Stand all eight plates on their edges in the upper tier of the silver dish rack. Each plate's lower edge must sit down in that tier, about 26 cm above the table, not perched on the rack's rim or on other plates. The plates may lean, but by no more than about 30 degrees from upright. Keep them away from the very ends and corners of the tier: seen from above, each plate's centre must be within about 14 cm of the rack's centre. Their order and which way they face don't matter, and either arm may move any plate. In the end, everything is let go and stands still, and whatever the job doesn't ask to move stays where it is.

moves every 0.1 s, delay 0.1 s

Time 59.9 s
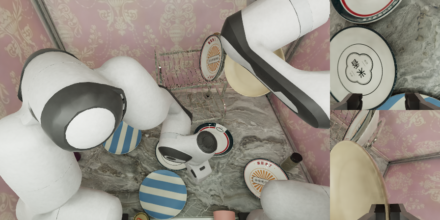C550 R575574381547580538569440540005e578559247 L519696342485596523547527416048e459556307

R483467521505512497495 L518511501499499497500
R480463524505513495495 L518508501500499497500
R486469520505510495495 L517507501500499497500
R483474524506511495495 L514507500
R480479528506513494495 L509507499
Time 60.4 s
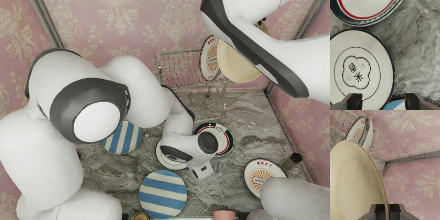C550 R566565386551579535572439533005e574555259 L522698342486596523547527416048e461558310

R475481531507515493495 L504505500
R471491534507515493495 L501503501
R470500536507514494495
R472507535507513495495 L499498501
R475514534507512496495 L499497500
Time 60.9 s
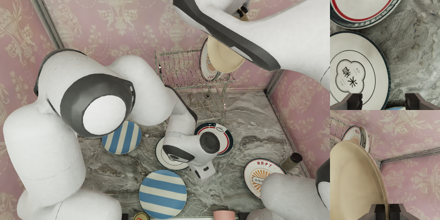C550 R555564395561574529571433520005e574552275 L524700342487597521548525416048e462560314

R477519534507511496495 L498497500
R479520532507510496495 L498497500
R479523533506509497495 L498497500
R479526535506508498495 L498497500
R479525533506507499495 L498497500
